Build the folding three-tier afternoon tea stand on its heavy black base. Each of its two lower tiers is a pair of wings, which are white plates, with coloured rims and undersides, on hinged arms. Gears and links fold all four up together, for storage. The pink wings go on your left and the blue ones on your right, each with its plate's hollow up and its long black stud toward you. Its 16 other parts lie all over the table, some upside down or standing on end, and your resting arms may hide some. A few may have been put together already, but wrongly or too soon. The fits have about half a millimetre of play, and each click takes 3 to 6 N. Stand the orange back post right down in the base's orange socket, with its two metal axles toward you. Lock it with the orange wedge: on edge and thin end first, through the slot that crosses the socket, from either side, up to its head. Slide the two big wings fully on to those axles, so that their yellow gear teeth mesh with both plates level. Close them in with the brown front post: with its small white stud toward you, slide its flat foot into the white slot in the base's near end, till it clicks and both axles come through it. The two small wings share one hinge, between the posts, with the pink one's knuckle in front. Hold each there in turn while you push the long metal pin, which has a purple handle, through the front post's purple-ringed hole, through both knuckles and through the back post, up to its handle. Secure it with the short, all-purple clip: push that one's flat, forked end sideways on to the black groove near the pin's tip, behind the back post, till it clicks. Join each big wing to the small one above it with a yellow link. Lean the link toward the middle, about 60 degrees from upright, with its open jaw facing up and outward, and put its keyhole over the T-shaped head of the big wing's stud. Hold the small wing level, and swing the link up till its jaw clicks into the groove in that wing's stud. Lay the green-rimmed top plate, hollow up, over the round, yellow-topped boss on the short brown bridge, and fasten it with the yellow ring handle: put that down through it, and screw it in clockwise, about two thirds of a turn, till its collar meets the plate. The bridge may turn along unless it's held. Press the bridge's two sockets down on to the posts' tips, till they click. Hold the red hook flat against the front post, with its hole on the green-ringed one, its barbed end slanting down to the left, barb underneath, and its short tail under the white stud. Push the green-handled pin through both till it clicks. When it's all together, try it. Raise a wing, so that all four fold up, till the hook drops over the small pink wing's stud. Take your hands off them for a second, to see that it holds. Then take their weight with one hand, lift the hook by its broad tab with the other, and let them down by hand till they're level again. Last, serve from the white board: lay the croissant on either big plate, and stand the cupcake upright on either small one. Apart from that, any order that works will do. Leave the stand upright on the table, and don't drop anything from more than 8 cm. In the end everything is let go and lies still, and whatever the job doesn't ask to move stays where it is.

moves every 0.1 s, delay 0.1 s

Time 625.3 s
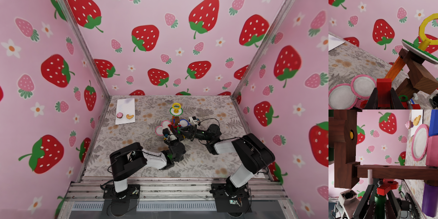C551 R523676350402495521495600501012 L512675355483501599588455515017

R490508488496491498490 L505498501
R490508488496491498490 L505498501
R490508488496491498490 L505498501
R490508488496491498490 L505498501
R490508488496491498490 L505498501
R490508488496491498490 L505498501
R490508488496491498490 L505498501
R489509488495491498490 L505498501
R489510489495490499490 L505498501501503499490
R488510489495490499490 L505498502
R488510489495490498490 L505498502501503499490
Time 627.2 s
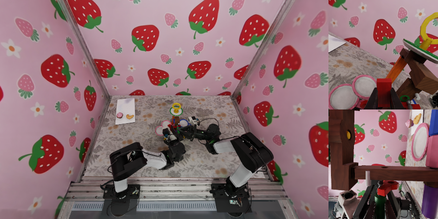C551 R522677350402495519495600501012 L511676355483501598589457516017

R490510499495492498490 L508497501501504497490
R490510501495493498490 L508497501501504497490
R491510500495493498490 L509497501501504497490
R493510499495495498490 L511497500501505497490
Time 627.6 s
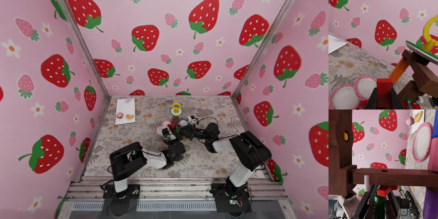C551 R521677351401495516495600501012 L510676355481501598588457518017

R494510498495495498490 L512497499501506497490
R494510498495495498490 L512497499501506497490
R494510498495496498490 L512497499501506497490
R494509498495496498490 L512497499501506497490
R494510498495496498490 L512497499501506497490
R494510498495496498490 L512497499501506497490
R494509498495496498490 L512497499501506497490
R494509498495496498490 L512497499501506497490
R494509498495496498490 L512496499501506497490
R494509498495496498490 L512496499501506497490
R494509498495496498490 L512496499501506497490
R494508495496495499490 L512496499501506497490
R494507492496494499490 L512496499501506497490
R494507489496494499490 L512496499501506497490
R493507486496494499490 L512496499501506497490
R493507485497494499490 L512496499501506497490
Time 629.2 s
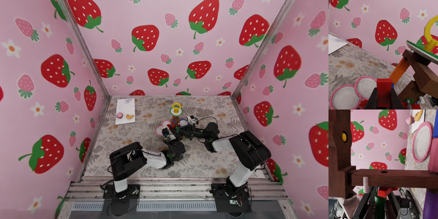C551 R521677351401495516495600500012 L510676355481501598589457518017

R495507483496494499490 L512496499501505497490
R496508481495495498490 L511496500501505497490
R496508480495495498490 L510496501501505497490
R494508482495494498490 L509495502501505496490
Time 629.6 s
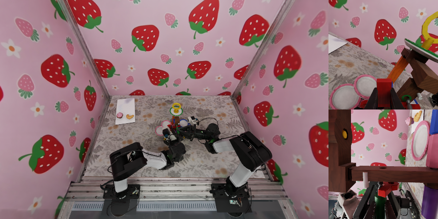C551 R522677350402495517495600500012 L511676354482501598589458517017

R492508484496493498490 L507495503501504496490
R491508484496492498490 L506495504501503497490
R491508484496492498490 L506495504501503497490
R491508484496492498490 L506495504501503497490
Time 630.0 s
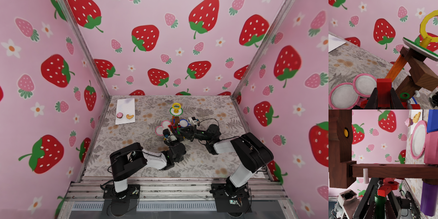C551 R523677349402495519495600499012 L512676354483501599589457516017

R492508484496492498490 L506495504501503497490
R492507484496492498490 L506495504501503497490
R491508484496492498490 L506495504501503497490
R491507484496492498490 L506495504501503497490
R491507484496492498490 L506495504501503497490
R491507484496492498490 L506495504501503497490
R491507484496492499490 L506494504502503497490
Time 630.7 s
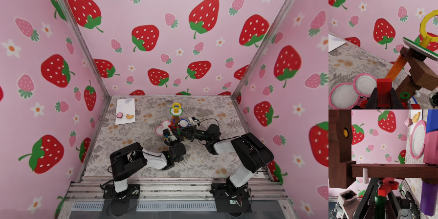C551 R523677349402496519495600499012 L512676354483501599589458516017

R491507484497492499490 L506495504502503497490
R492506484497492499490 L506495504502503497490
R493506483497493499490 L506495504501503496490
R493507484497493498490 L506496504501503496490
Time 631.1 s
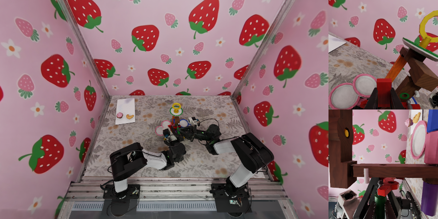C551 R523677349402495519495600499012 L512676354483501599589458516017

R493507484497493498490 L506496504501503496490
R492506484497492498490 L505495504501503497490
R492506484497492499490 L505495504501503497490
R492506484497491499490 L505495504501502497490
